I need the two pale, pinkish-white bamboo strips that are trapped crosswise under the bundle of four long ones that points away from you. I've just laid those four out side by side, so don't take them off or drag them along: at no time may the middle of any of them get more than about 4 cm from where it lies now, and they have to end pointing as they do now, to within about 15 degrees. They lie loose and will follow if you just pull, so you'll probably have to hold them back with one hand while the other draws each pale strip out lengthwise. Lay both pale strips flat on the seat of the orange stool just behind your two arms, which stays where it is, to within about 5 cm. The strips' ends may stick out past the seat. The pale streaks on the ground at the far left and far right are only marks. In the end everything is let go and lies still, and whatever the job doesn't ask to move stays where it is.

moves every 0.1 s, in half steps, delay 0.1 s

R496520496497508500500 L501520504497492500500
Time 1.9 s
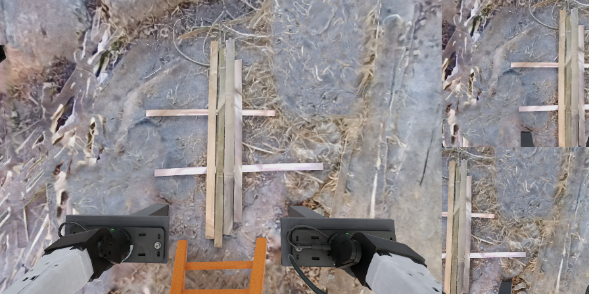C584 R568553282500590544600500500092 L430554281500590543600500500092

R492540491494514500500 L504540507494484500500
R485570481493528501494 L508574514493470498494
R481586474492540500494 L510594519492458500494
R478606466490552501492 L511616517489444497492
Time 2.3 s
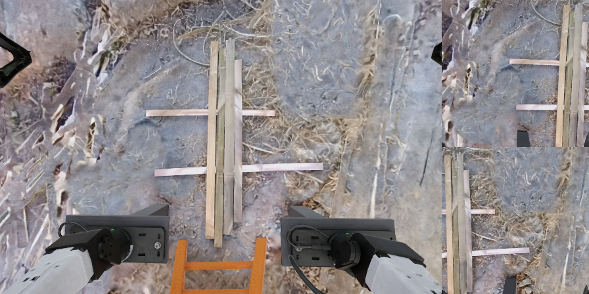C584 R565564280503592539600501491086 L432566284497593538600500508086

R479620464489562500495 L510626519487436498494
R482628462487568501492 L508634520486430497492
R484628460489570503494 L508640523485428496495
R484628463490572504492 L508642523486426494493
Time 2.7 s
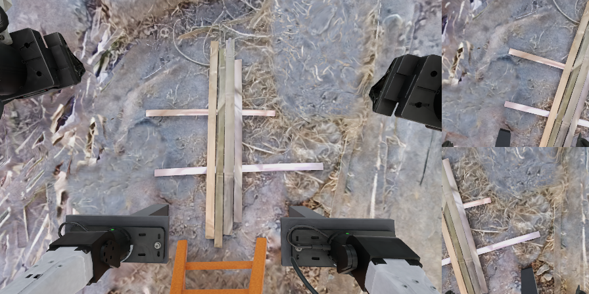C584 R560587274511596527594499465076 L436589288489596527594501535077

R481628463491572506495 L510642524487426493494
R479628464493572507493 L511642523489426491492
R479634464490572507495 L512642521489426491495
R478636463489572508492 L515640521490428490492
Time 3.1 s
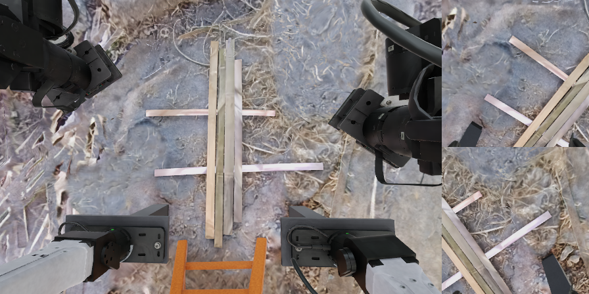C584 R556610269514598517577500437067 L438614292486598515577501564067

R476636461490570510494 L518642521490428490494
R474634459490570513492 L520642520492430489492
R471636456488570514495 L522644520492430486495
R468640453490568515492 L525646523493430484493
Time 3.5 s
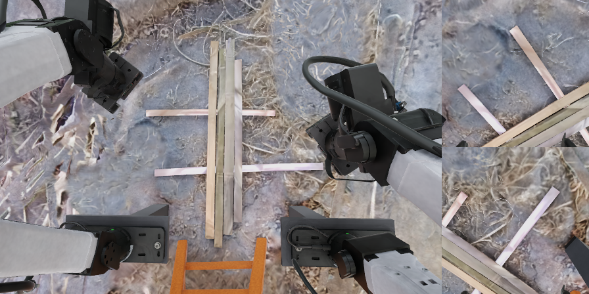C584 R552634264513599508552500415057 L440639295487599504552504585057

R467646451488566517494 L526648530497432483495
R468650450488562517494 L528646543503436483493
R471652450487558515500 L526648544504440485495
R475654452488548514495 L522652537503448486495
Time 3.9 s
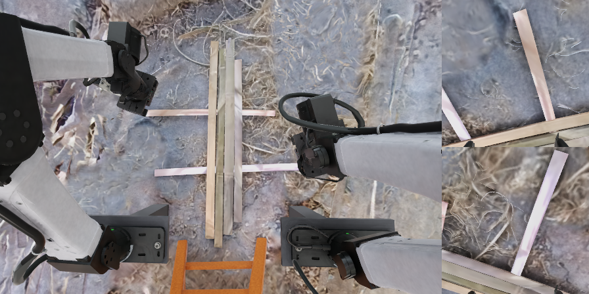C584 R547660260506600504524502403049 L443666298494600498525504597048

R481654454489542511500 L519654531502454487500
R485642462490532507500 L514642526502464490500
R486628480494524506500 L512632524503472492500
R489598494499514504500 L508602523504480496500
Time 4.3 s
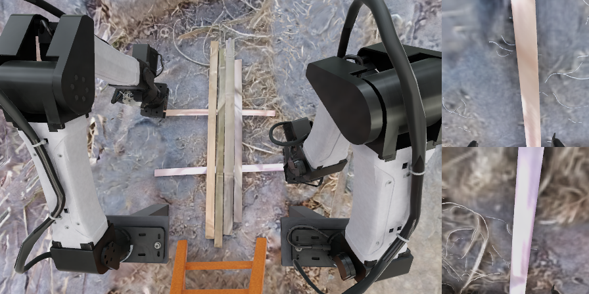C584 R545686254502600499506499400045 L446692299499600496508504600045

R492576497499508504500 L507578521506486497500
R493542498 L504542521504490499500
R494520503 L503518523504494499500
R496506504 L503504523506494497500
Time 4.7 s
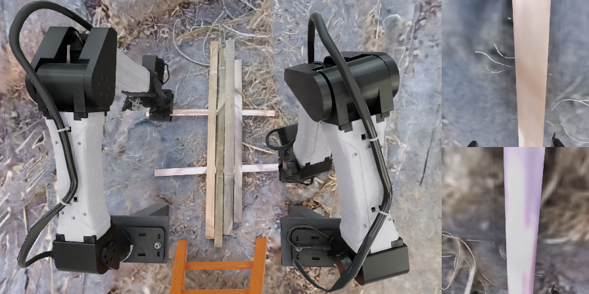C584 R545695254501600498503498400045 L446701300500600496504504600045

R496504504 L503502520504496499500
R497504503 L501504516
R496502501 L501504516
L501504510
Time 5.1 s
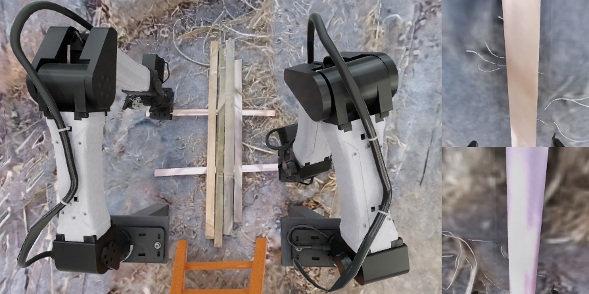C584 R544695254500600499503499400045 L446701302500600497503503600045

L501504504
hold
hold
hold
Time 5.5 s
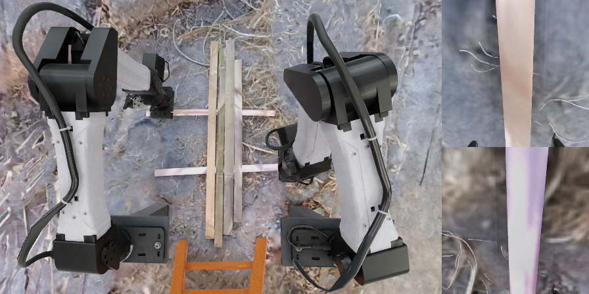C584 R544696254500600499503499400045 L446702302500600497502503600045

hold
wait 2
R501506499 L500506500
R501512496500500497500 L500510500
R502514493 L500514500
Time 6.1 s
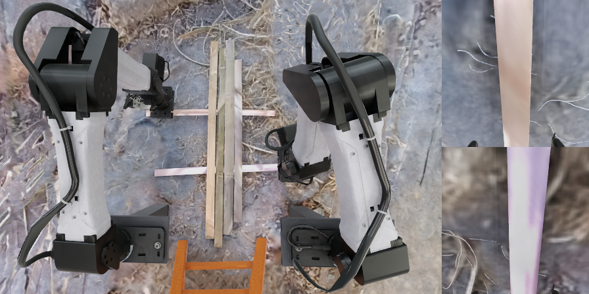C584 R544696254500600499503499400045 L446702302500600497502503600045

R500514492 L499514501
R503514494 L499514504
R503514494 L499514504
R504516496 L500516503
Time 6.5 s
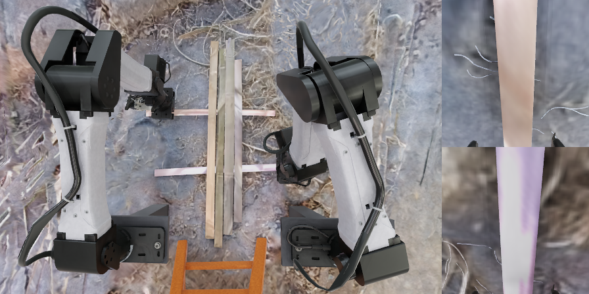C584 R543699252500600499503499400045 L446705302500600497502503600045

R504516499 L500516503
R504514501 L499514501
R504514501 L500514503
R504514501 L500514503
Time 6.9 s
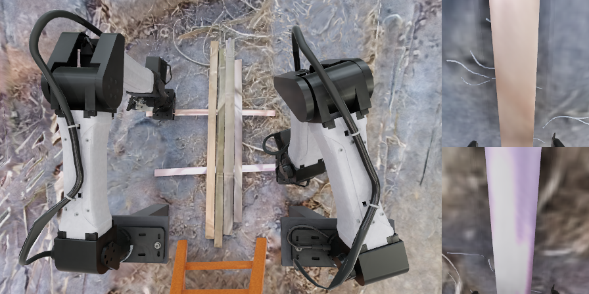C584 R543702252500600499503499400045 L446708302500600497502503600045

R506514500 L500514503
R506514500 L499512501
R504516501 L500510503
R504514501 L499508504
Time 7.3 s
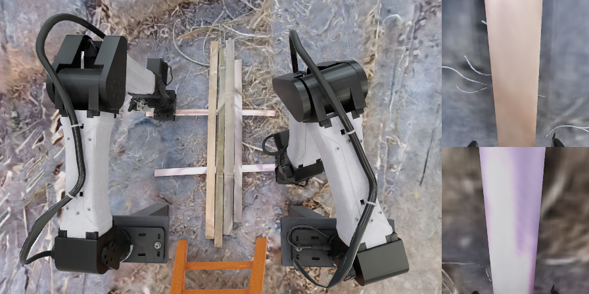C584 R543704252500600499503499400045 L446710302500600497502503600045

R504512501 L499506504
R504512501 L500506503
R504512501 L500504503
R506512500
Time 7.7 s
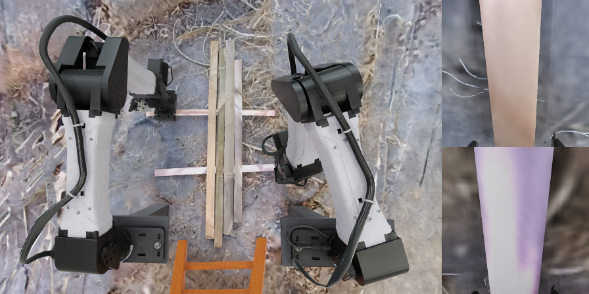C584 R543707252500600499503499400045 L446711302500600497502503600045

R506508500
R504504501
R504500501
R500500500500500500500 L500500500
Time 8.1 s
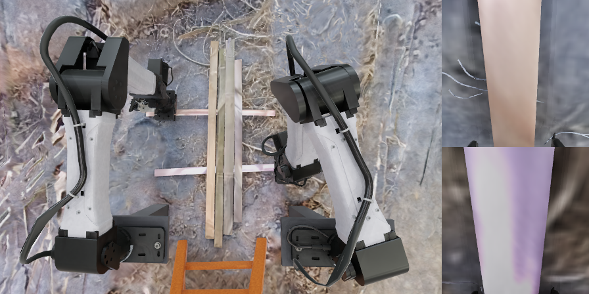C584 R543707252500600499503499400045 L446711302500600497502503600045

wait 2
R500498500
R500496500
R501494501
R503492500
R501492501
R504500501500500500491 L500500494499500501491
R507506504501500499491 L499500493497500500491
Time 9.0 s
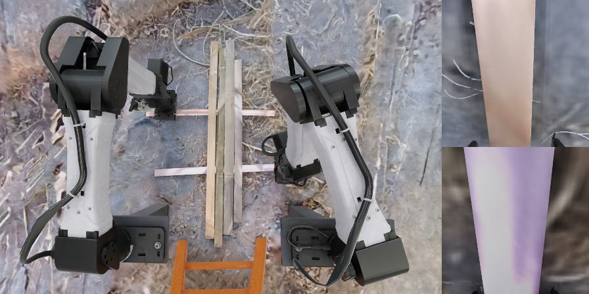C584 R543707252500600499503499400041 L446711303500600498502502600041

R507506504501500499460 L499500493497500500460
R506506503501500499463 L499500493499500501463
R506504509503500497481 L499500493499500501482
R506504509503500497481 L499500493499500501482
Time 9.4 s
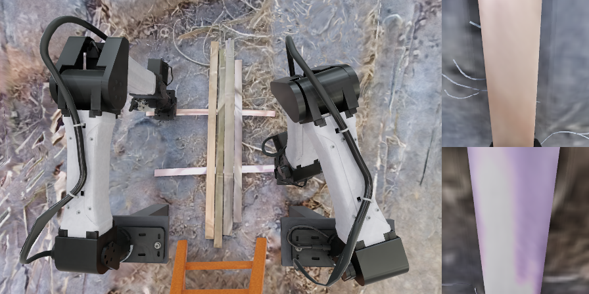C584 R544708251500600498503498400020 L446711302500600498502502600019

R505504511503500497481 L497500494499500501482
R507496510 L497500494
R506486509 L497500494
R505470511 L497500494
R507454510 L497500494
R504442510 L497500494
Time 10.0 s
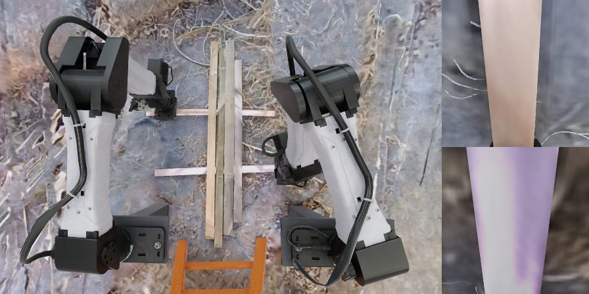C584 R544706251501600499502498400020 L446711302500600498502502600019

R500438511 L497500494
R497446511 L497500494
R497452508 L497500494
R496466507 L500500494
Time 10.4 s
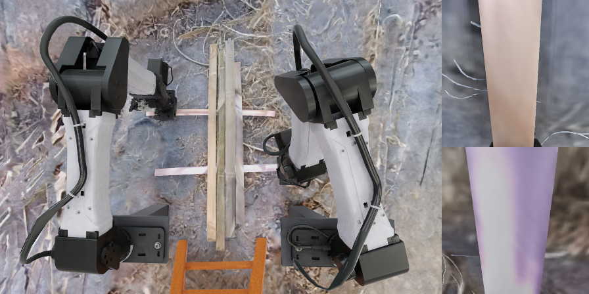C584 R545699252503600499503499400020 L446711302500600498502502600019

R496476507 L500500494
R494482506 L497500494
R494484506 L497500494
R494484506501500507490 L497500494
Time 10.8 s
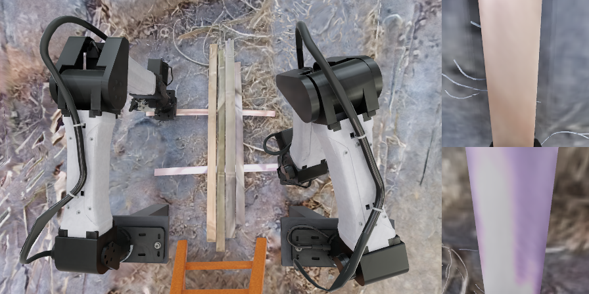C584 R545698252504600500503499400020 L446711302500600498502502600019

R494484506501500507490 L497500494
R493488504 L497500494
R493494501 L497500494
R494496503 L497500494
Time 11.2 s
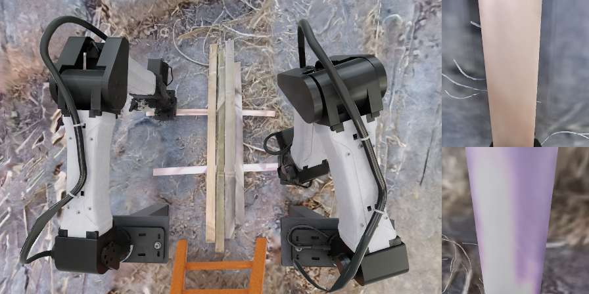C584 R545696253502600500503500400020 L446711302500600498502502600019

L497500494
L497500494
L497500494
L497500494
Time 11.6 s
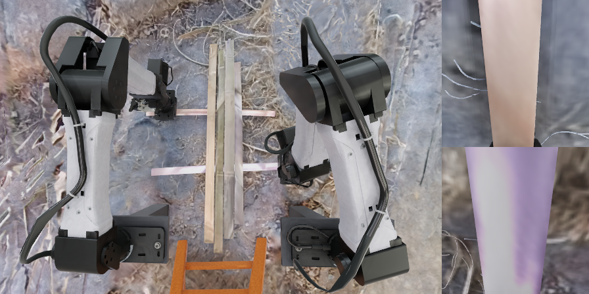C584 R544696253501600500503500400020 L446711302500600498502502600019

L500500494
L483496494
R501500499499500501490 L465490495499500504490
R500500500500500503490 L432480496498500510490
L398470501500496514490
L367460507500498520490
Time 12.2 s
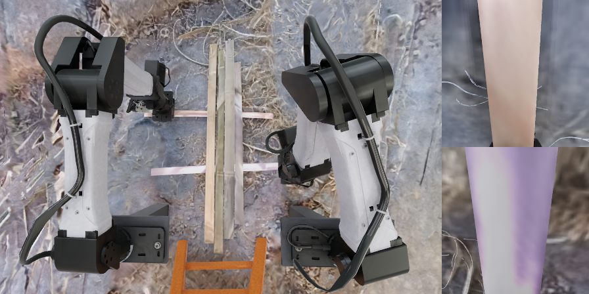C584 R544695253500600500503500400020 L441710300500600496501504600019

L354450516503500523490
L355440532507504521490
L358434543510508519490
L357442542508508517490
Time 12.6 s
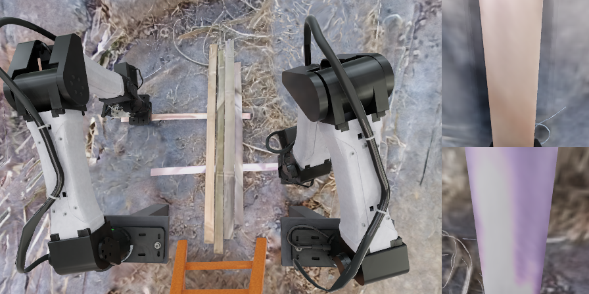C584 R544695253500600499503499400020 L419707298493600494496506600019

L354450536508508514490
L351458542508510511490
L348456550510510510490
L349462554510512507490
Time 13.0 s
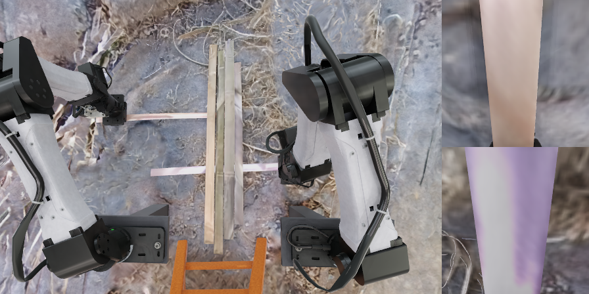C584 R544695253500600499503499400020 L398703297490599494494506600019

L355472546508512506490
L379484534507512504490
L406496518503512503490
L449500513501512501490
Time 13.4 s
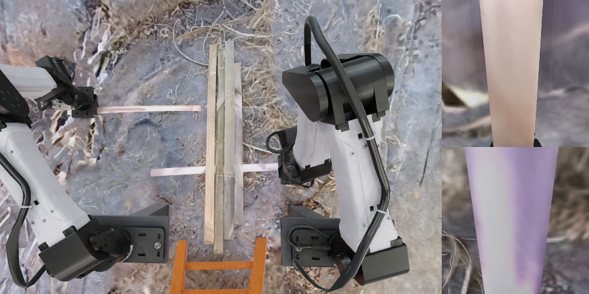C584 R544695253500600499503499400020 L378700302488599496495503600019

L473498518501510501490
L484494518503508503490
L486494520504506501490
L487494518504506501490
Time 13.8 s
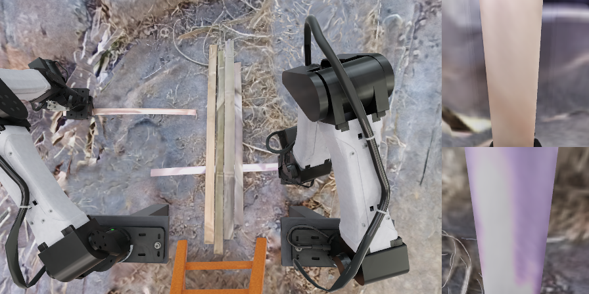C584 R544695253499600499503499400020 L376701301489599496498504600019

L488494520504504501490
L488494517
L494496511
hold
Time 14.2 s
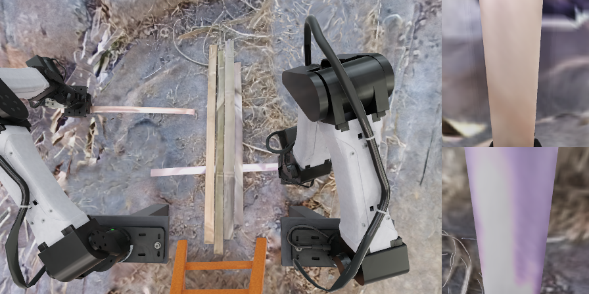C584 R544695253499600499503499400020 L375700304487599498499502600019

hold
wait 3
R496508499 L493472498
R490514498 L487444498499500499490
R483522497 L493394501500504494490
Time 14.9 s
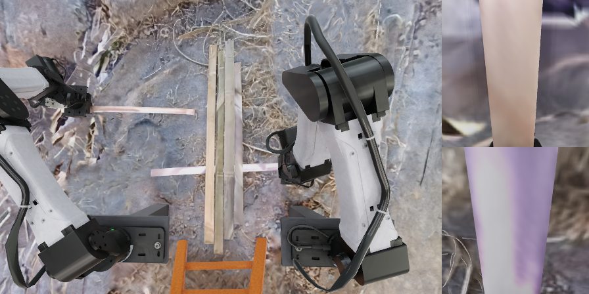C584 R544695253499600500503500400020 L376700302490599496500504600019

R477532497 L496344513506506494490
R472538497 L529322527511522497490
R472540497 L566330528513538499490
R475540497 L607368510507552496490
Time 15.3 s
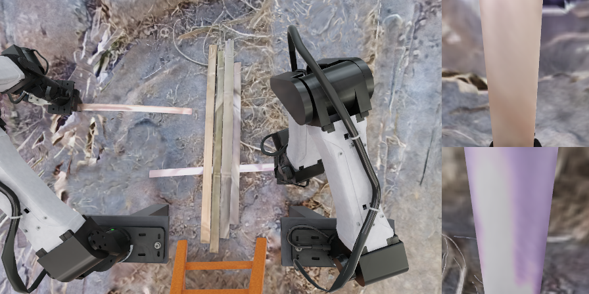C584 R541700252499600500504500400020 L378677302492600497506503600019

R477540497 L639402505503562494490
R484538498 L644420499500566494490
R489534500 L637420501503566497490
R492524500 L630416505507564499490
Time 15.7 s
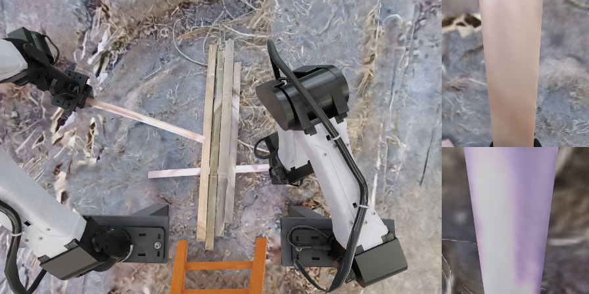C584 R539705252499600499504499400020 L401665300497600496539505592019

R493516501 L630416502507564499490
R493510501 L636422493506564497490
R493510501 L639428482504564499490
R493510501 L643436467503564497490
